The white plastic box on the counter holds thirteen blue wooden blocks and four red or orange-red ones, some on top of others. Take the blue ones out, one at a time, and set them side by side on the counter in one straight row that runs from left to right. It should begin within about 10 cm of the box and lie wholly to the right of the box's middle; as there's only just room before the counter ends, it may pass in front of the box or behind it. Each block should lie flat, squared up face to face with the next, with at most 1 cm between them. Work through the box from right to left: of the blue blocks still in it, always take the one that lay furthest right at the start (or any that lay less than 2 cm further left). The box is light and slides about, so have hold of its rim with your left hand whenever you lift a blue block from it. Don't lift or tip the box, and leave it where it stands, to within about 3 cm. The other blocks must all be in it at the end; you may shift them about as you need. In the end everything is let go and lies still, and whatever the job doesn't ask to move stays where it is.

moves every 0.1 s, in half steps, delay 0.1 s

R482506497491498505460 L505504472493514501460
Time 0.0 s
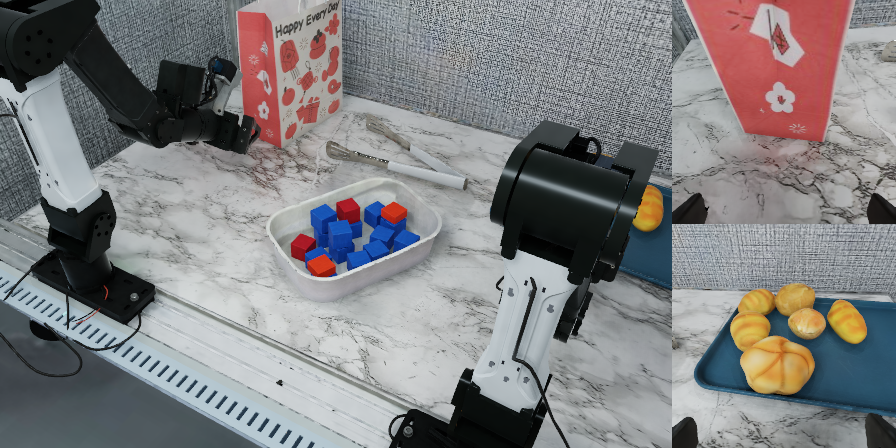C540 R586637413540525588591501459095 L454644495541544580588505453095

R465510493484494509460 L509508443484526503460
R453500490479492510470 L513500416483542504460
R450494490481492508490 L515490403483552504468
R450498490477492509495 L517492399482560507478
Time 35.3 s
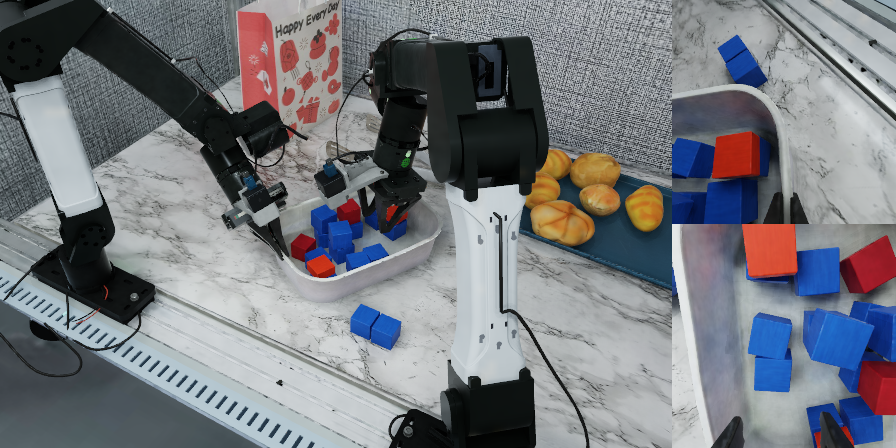C540 R517642421482598491452499588044 L484651411551561440415524453006

hold
hold
R498526501503506500500
R498552501504514502500
R498568501504512502500
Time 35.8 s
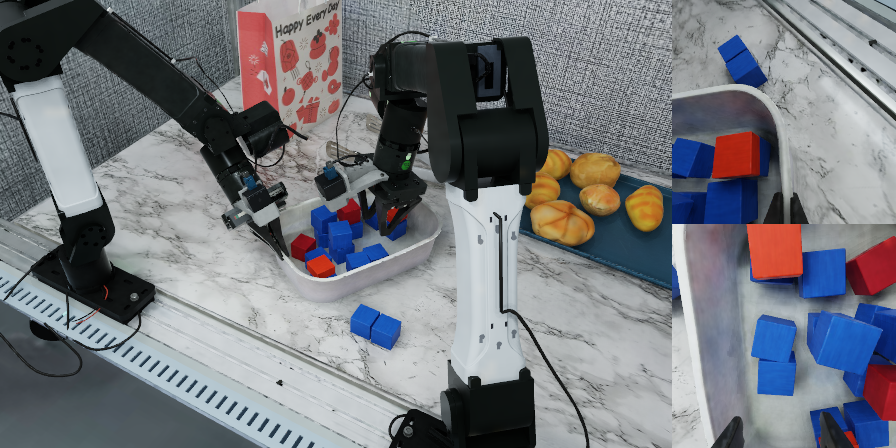C540 R517644419482598489452501588044 L484651411551561440415524453006

R496564514508510501500
R494546526511508501500
R494538526511506501500
R495528522508506501500
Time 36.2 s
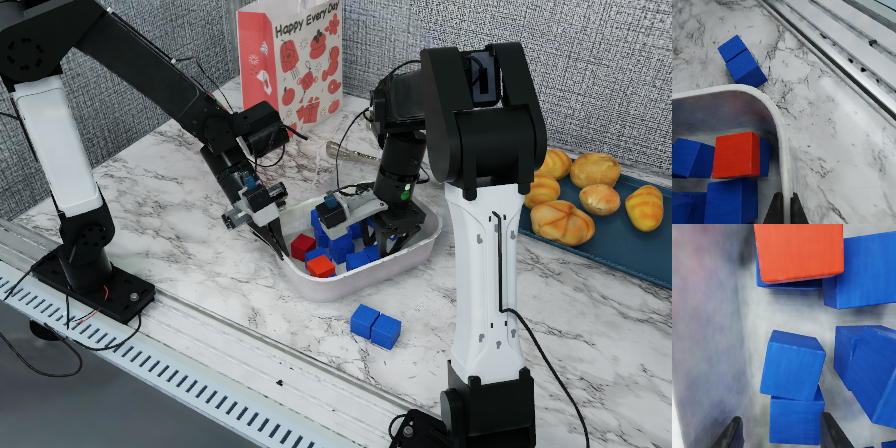C540 R517654418481598490455501589044 L484651411551561440415524453006

R497530515506506500500
R502532506
R506532498496504495500
R506528495495504494500
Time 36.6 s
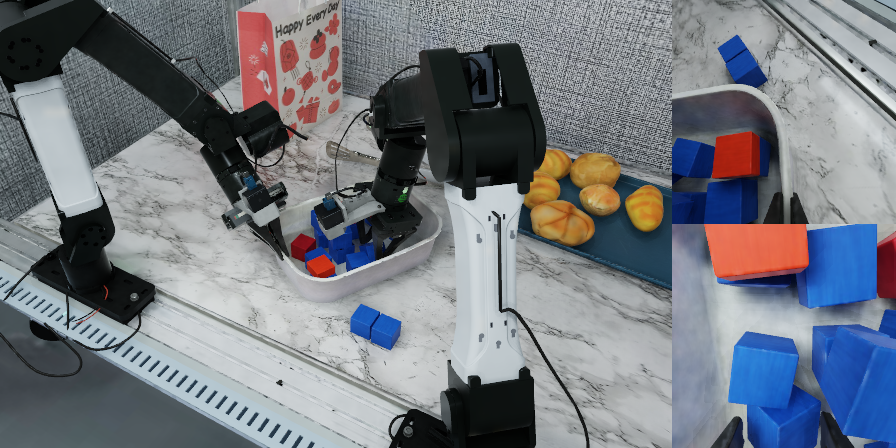C540 R517657419479598491455498589044 L484651411551561440415524453006

R505512503500504494500
R504502507505504496500
R504500507505504496500
R504500507503504495500
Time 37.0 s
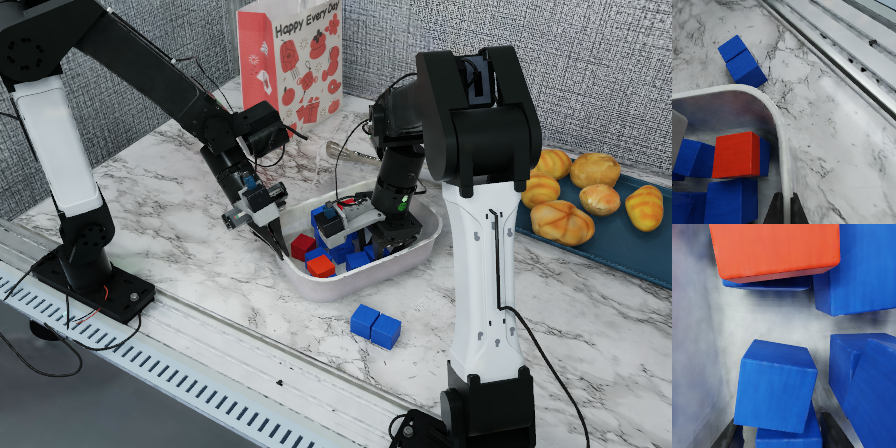C540 R517659419480597490455499589044 L484651411551561440415524453006

R505498506502504496500
R505498506
R504498505
R503498503
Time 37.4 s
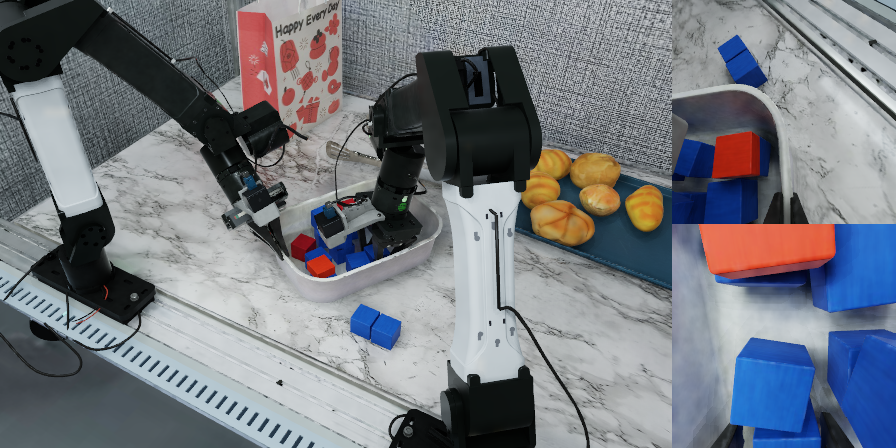C540 R517659419481598491456500590044 L484651411551561440415524453006

hold
hold
hold
hold
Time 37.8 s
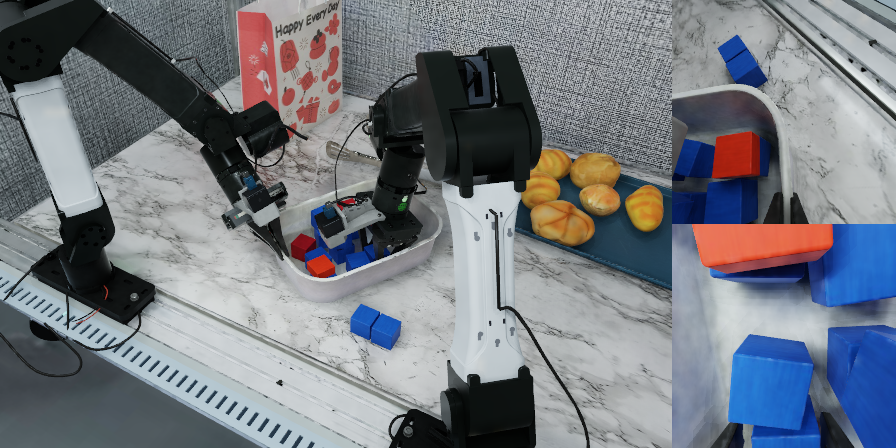C540 R517659419481598491457500590044 L484651411551561440415524453006

R498498501500500500472
R498498501500500500472
R498498501501500502484
R497498503501500502485
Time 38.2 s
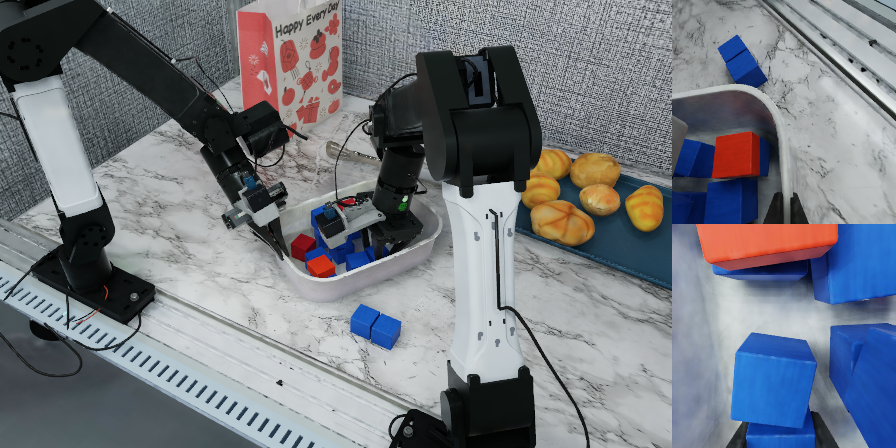C540 R518659419482598491457500590031 L484651411551561440415524453006

R497498503501500502485
R497488497
R499478493498500501490
R499456490496500501490
R499436490
R498410501504500502490
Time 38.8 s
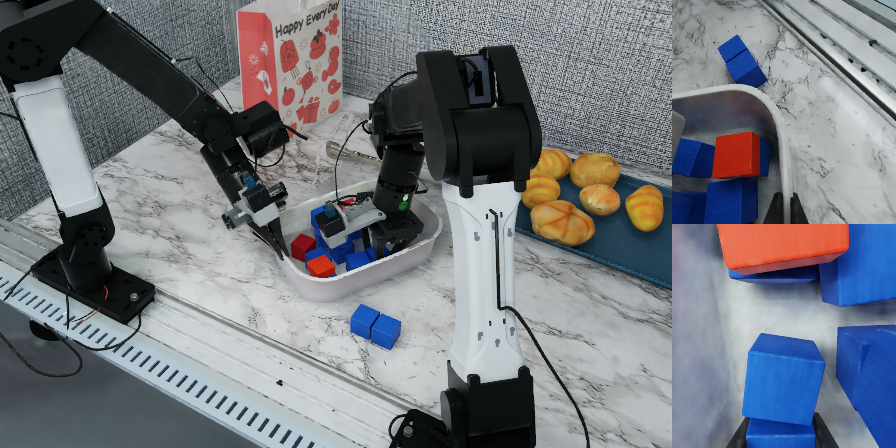C540 R518657418483598489457503590031 L484651411551561440415524453006

R497392505508500504490
R506394476508520504490
R516406445508538504490
R525440406503560503490
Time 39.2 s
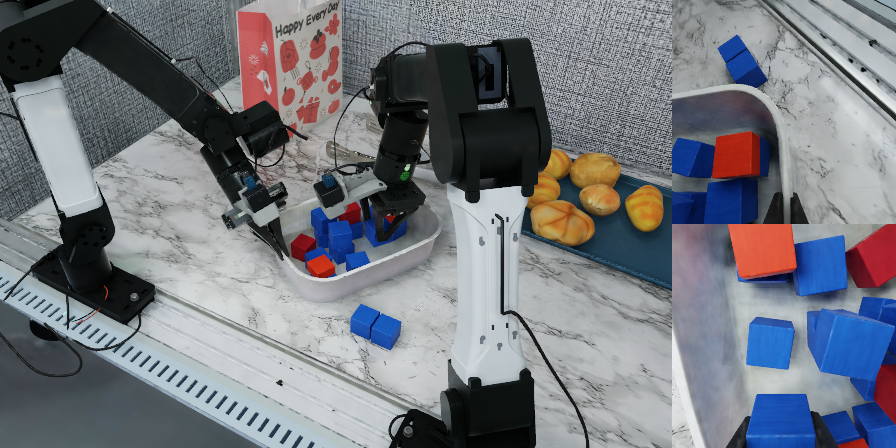C540 R518642417481598495462497593031 L484651411551561440415524453006

R532470392497574503490
R531494395498586504490
R531504403501594504490
R530512406504598505490
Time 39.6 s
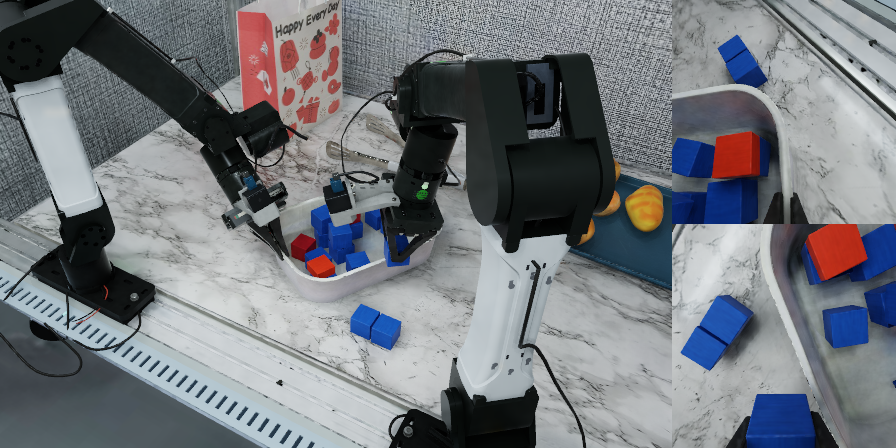C540 R523640396481598498499501600031 L484651411551561440415524453006

R532516408505598503490
R527522427507580502490
R524524445510564502490
R515530477507540502490
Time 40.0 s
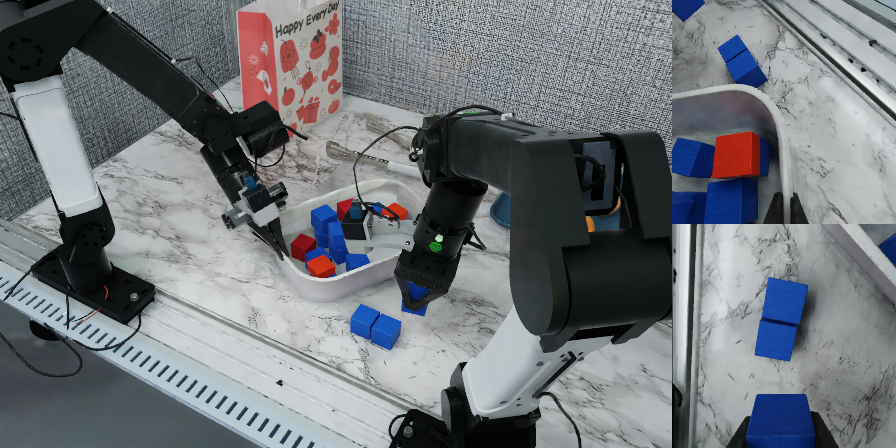C540 R528642379482598506538501592031 L484651411551561440415524453006

R509536498507524502490
R502534512506512500490
R502532514506508500490
R502522514506504500490
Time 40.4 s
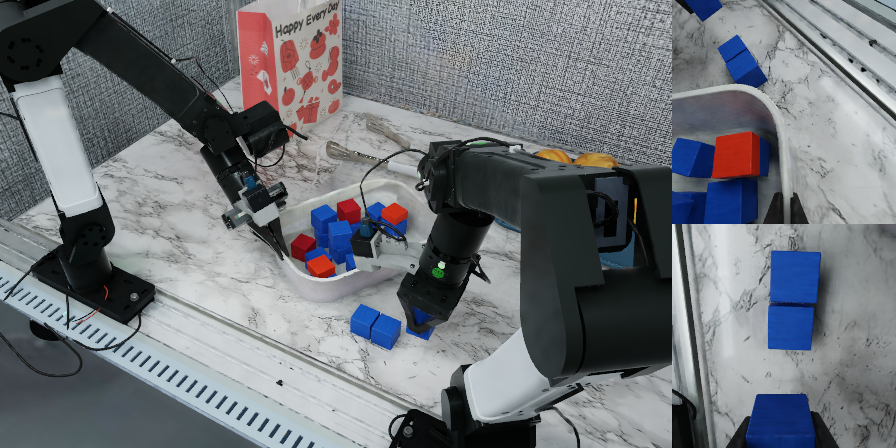C540 R529647377483598507547502588031 L484651411551561440415524453006

R500514513507502502490
R500506513507502502490
R502506512506502500490
R501504510506502500490
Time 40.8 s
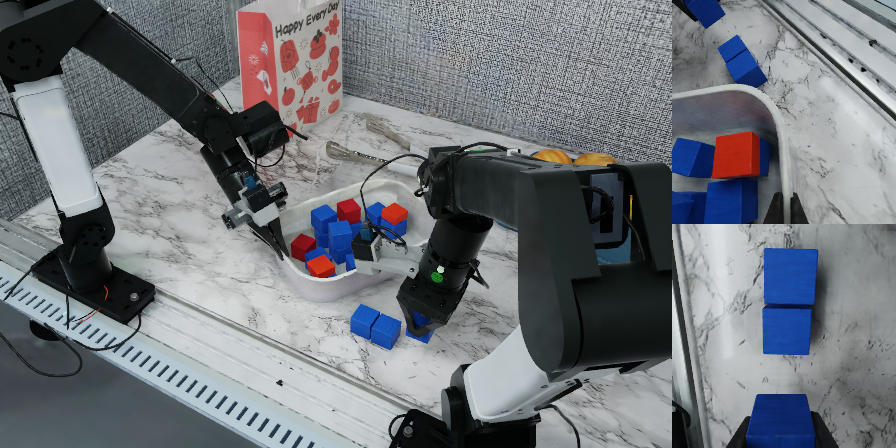C540 R529648377483598507547502588031 L484651411551561440415524453006

R501504510506502500490
R501504507
R500502506
R501500504
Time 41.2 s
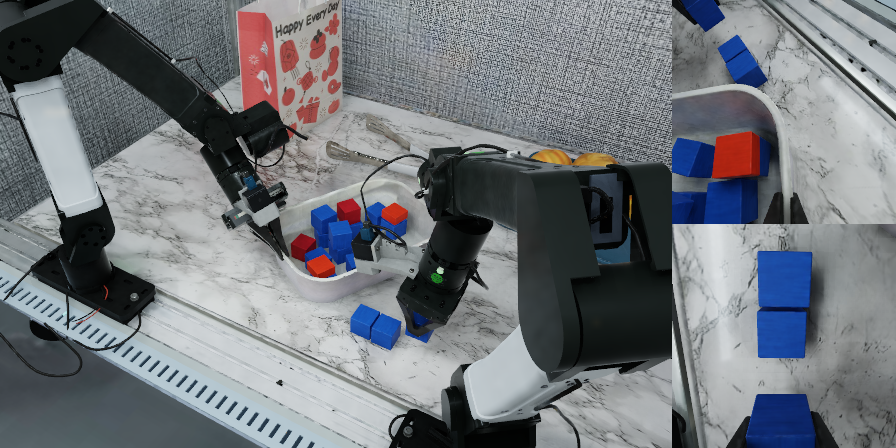C540 R529649378482598509548500588031 L484651411551561440415524453006

hold
hold
hold
hold
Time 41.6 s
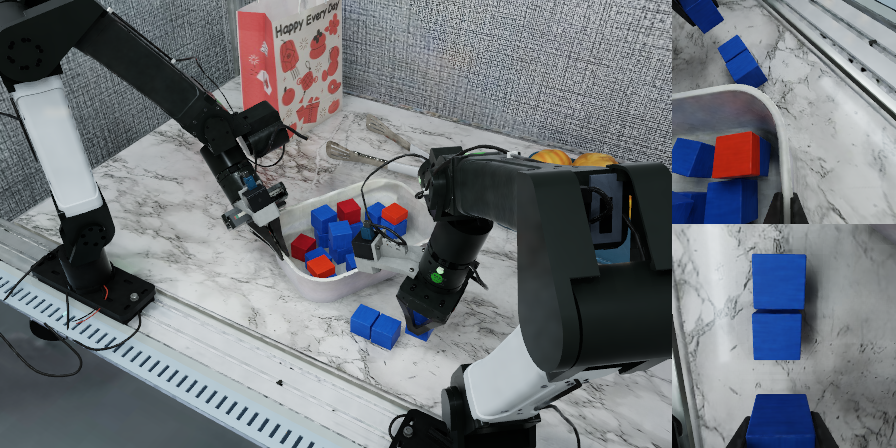C540 R529649379483598510548500588031 L484651411551561440415524453006

R491516505503498500490
R483534511506498500490
R481546511
R479548512501500502490
R486538514
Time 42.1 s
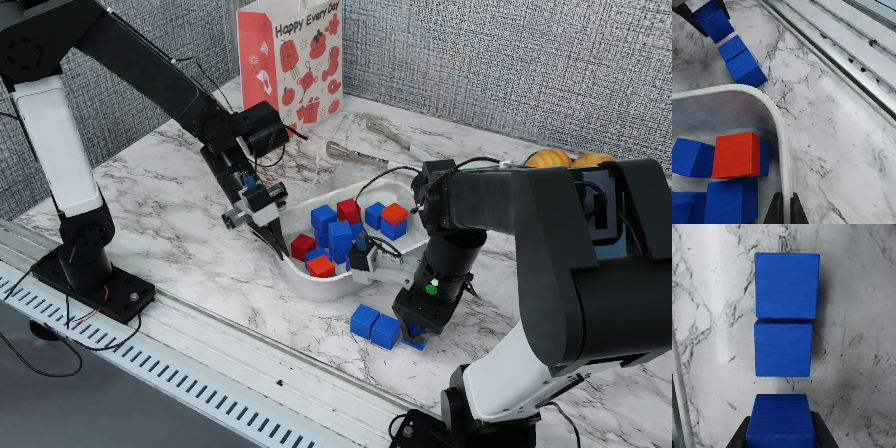C540 R527655378483598510548500588031 L484651411551561440415524453006

R489530515
R492522512503500500490
R492518506
R494512505
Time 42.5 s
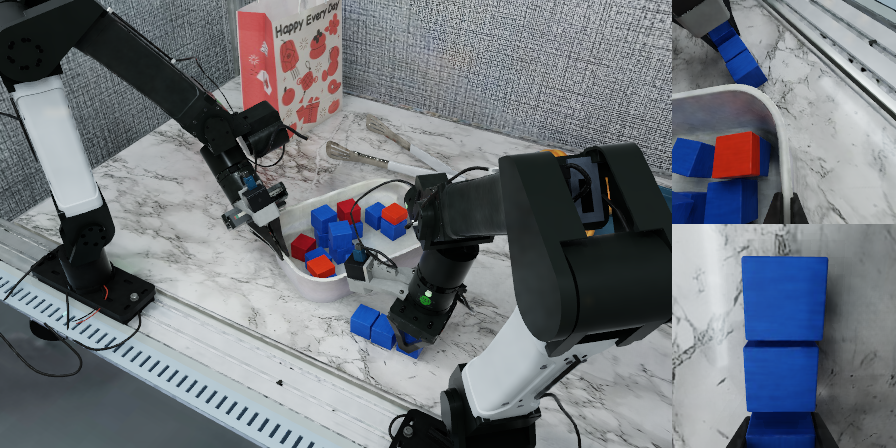C540 R526659379483598511549499587031 L484651411551561440415524453006

R496508501
R496504501
R497504500
R497504500
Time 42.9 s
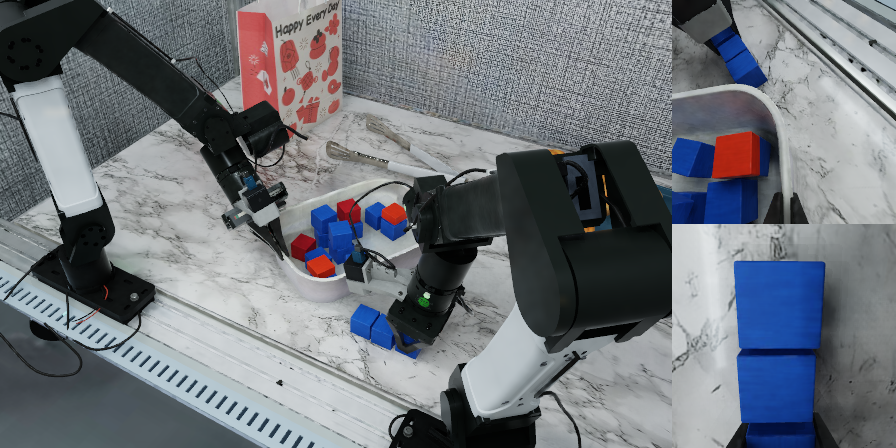C540 R526660380483598512549498587031 L484651411551561440415524453006

R496504498
R497504500
R499502498
hold
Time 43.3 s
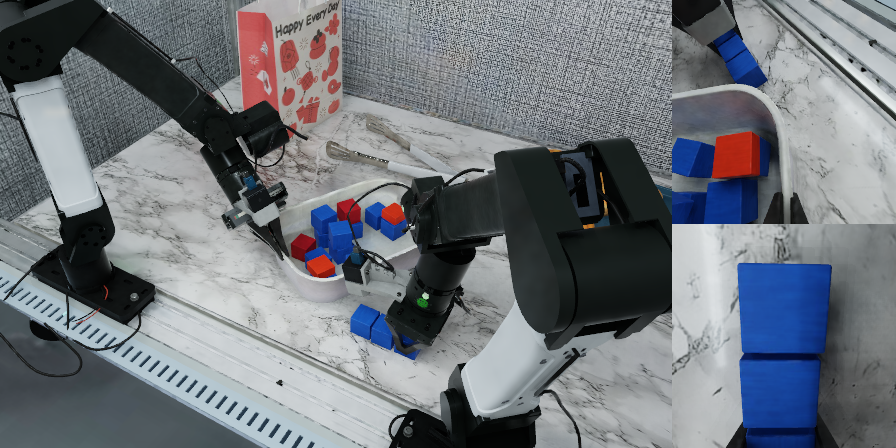C540 R526660380483598511548499588031 L484651411551561440415524453006

hold
R500500500498500501514
R500500500498500501514
R500500500498500501511
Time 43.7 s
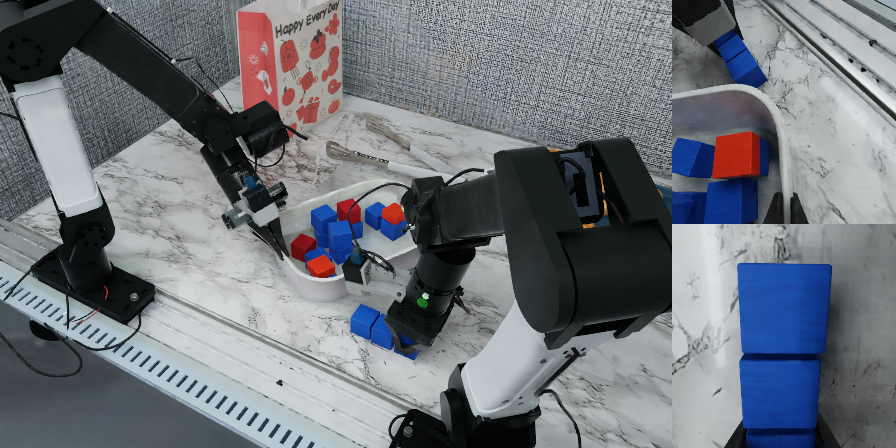C540 R526661379483598510548499588044 L484651411551561440415524453006

hold
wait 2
R501478492494500500500
R502458480492500499500
R500420500496502498500
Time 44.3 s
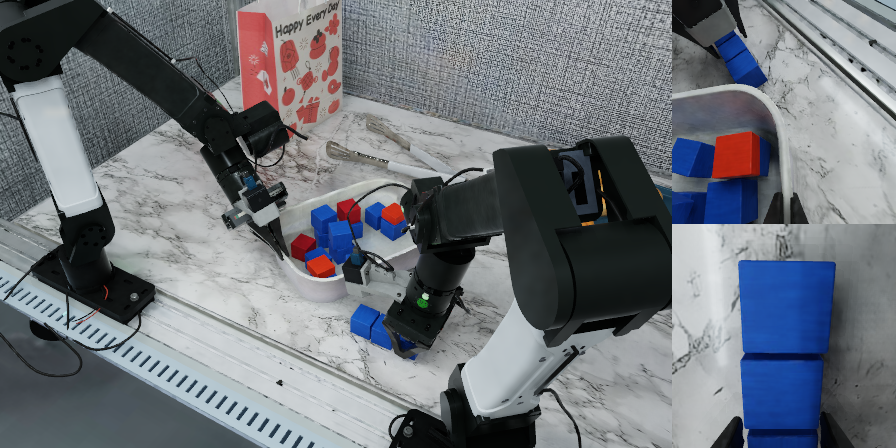C540 R526659379483598508548501588044 L484651411551561440415524453006

R500392518501504502500
R499388558503510500500
R502398580500516500500
R504430604496522498500
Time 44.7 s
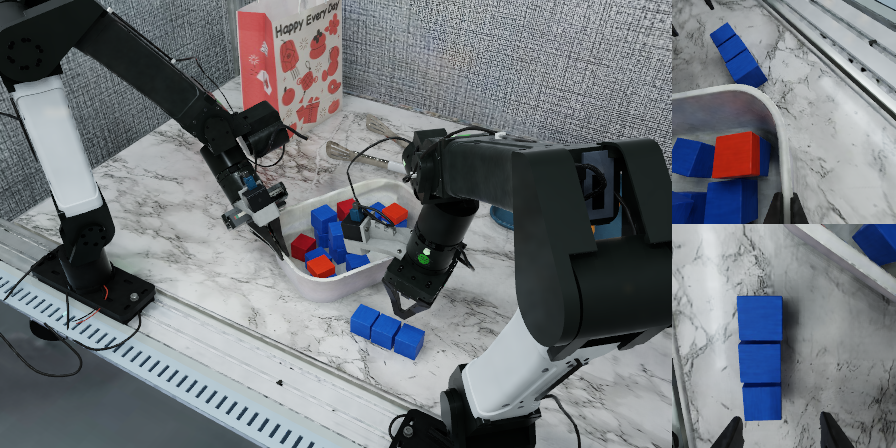C540 R525642388482597513551497586044 L484651411551561440415524453006

R507454620493526498500
R508474630493530498500
R509480637496532498500
R505486632497530497500
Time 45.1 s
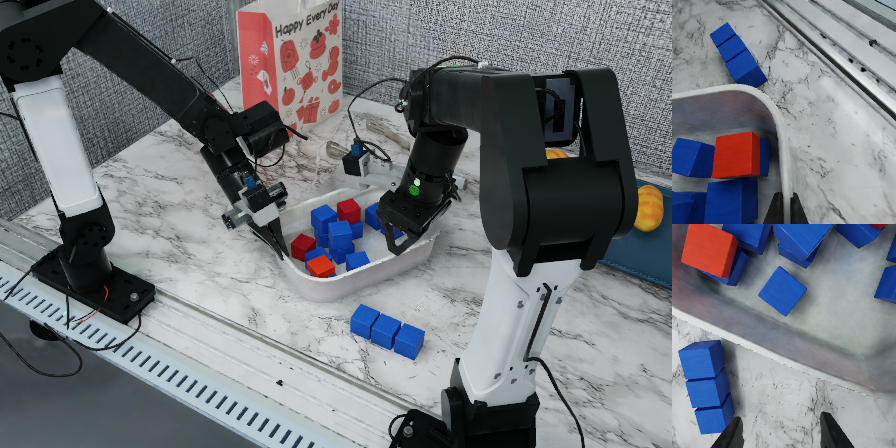C540 R524636411483598513561500580044 L484651411551561440415524453006

R505488627497530497500
R505492614497526497500
R508494606497524497500
R510494589499518498500
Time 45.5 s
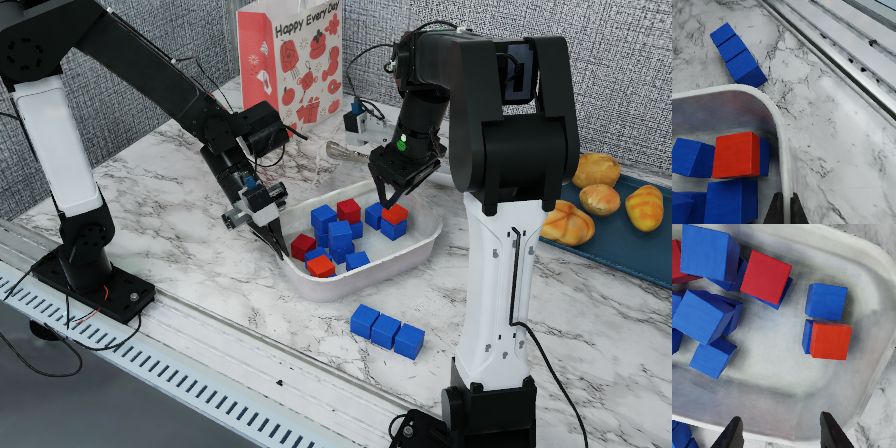C540 R523635432485598515569499572044 L484651411551561440415524453006

R509494579502514499500
R511512543500510497500
R510528515497508497500
R509536498495506497500
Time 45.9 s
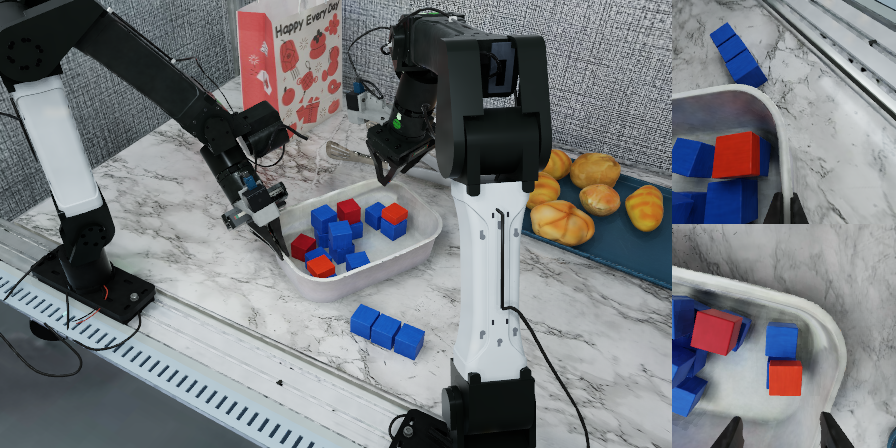C540 R523635442485597517572499569044 L484651411551561440415524453006

R509540495495504497500
R508530501
R508522504
R508514506
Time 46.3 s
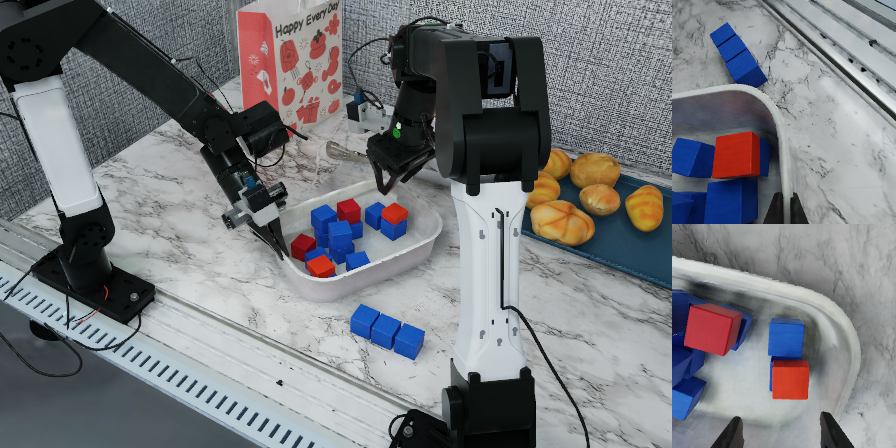C540 R524638441485598515573500569044 L484651411551561440415524453006

R508512504
R508512504
R507512502
R506510500
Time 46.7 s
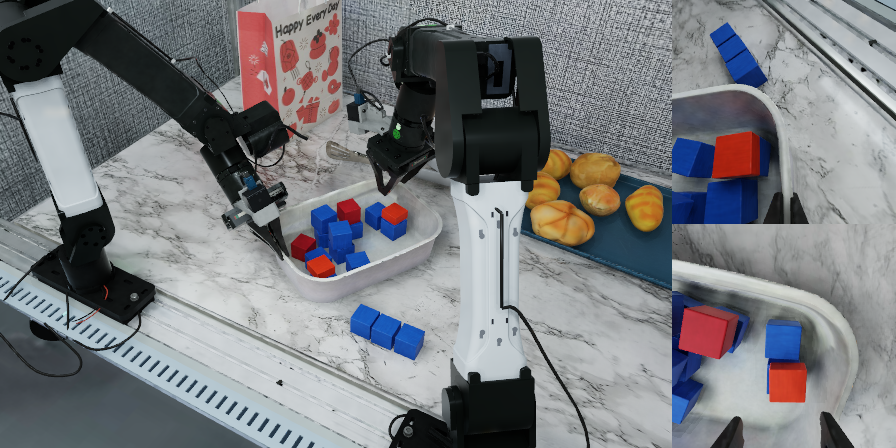C540 R524639441486598516573500568044 L484651411551561440415524453006

R504506499
hold
hold
hold
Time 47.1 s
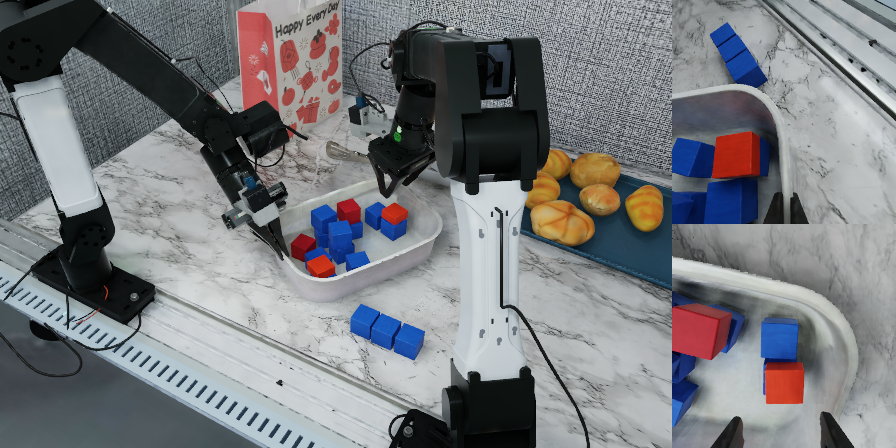C540 R525640441487598515574499568044 L484651411551561440415524453006

hold
R501520504503500500500
R503540510504498502500
R504556507
R502556509503498500500
R498540507
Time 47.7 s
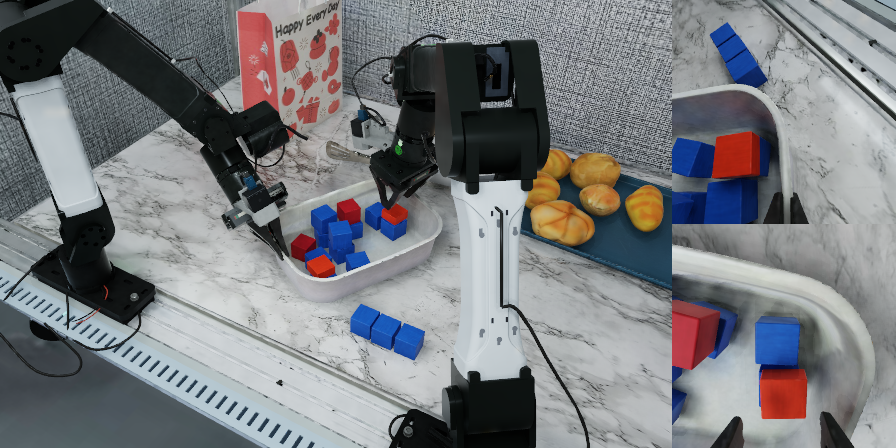C540 R526648440487598514574500567044 L484651411551561440415524453006

R495524510
R495512510506496500500
R495510510
R497510505
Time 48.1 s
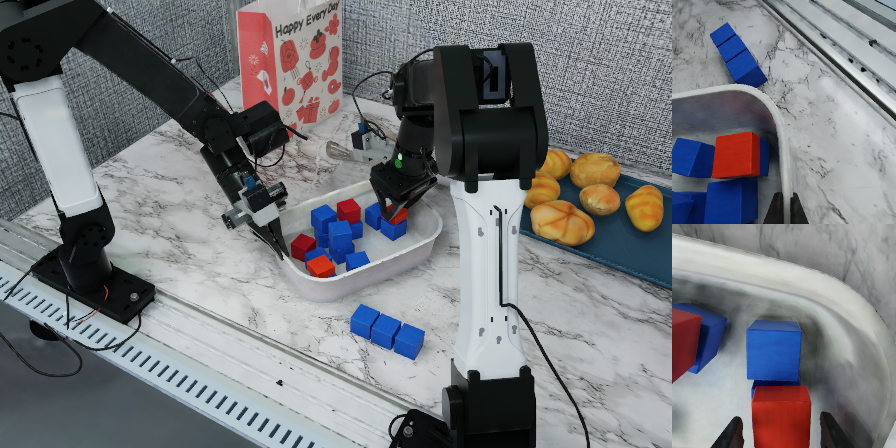C540 R526652441487598515574499567044 L484651411551561440415524453006

R497510503
R496508501
R496504501
R496502501
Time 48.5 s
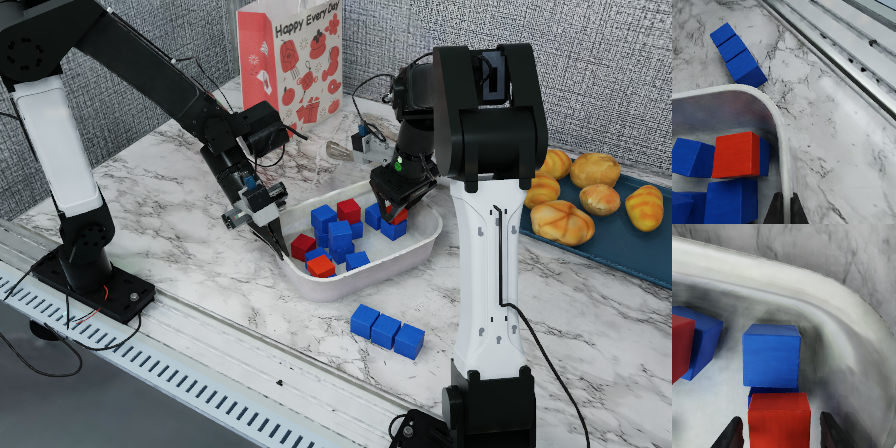C540 R526653441487598516574499567044 L484651411551561440415524453006

R496502501
R496502501
R496502501
R497502500
hold
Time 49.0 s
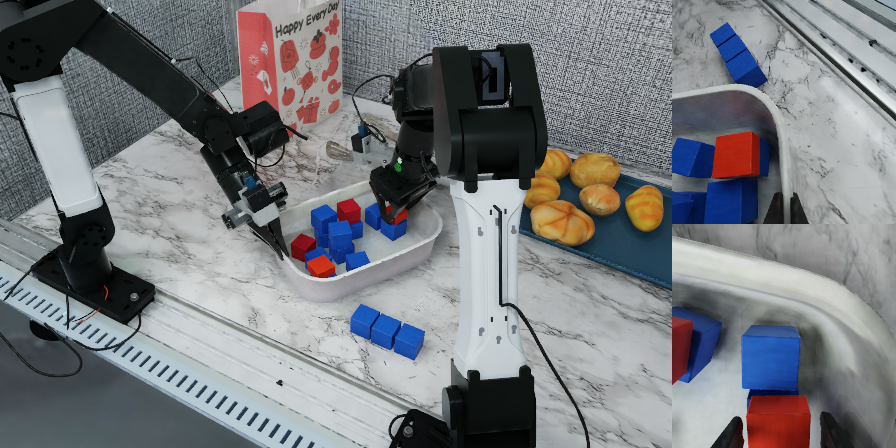C540 R526653441487598516574499567044 L484651411551561440415524453006

hold
hold
R497498500498500501472
R497498500498500501472
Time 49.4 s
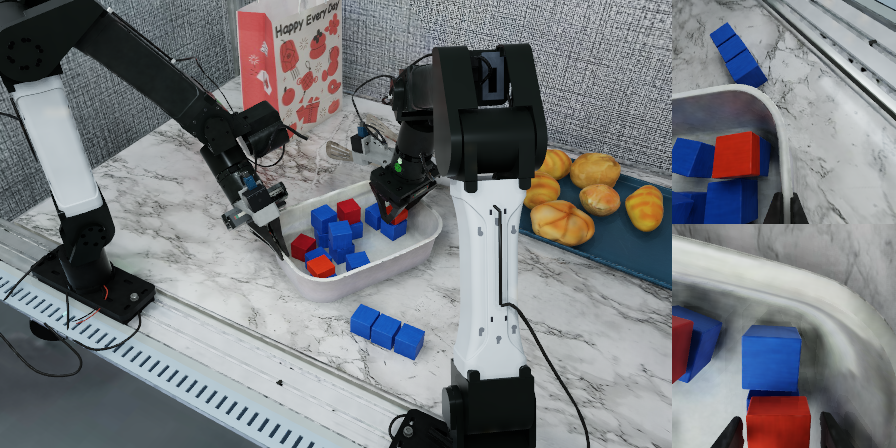C540 R526653441487598516573499568031 L484651411551561440415524453006

R497498500498500501485
R500498500498500501487
R500498500498500501487
R497498500498500501487
R497478500
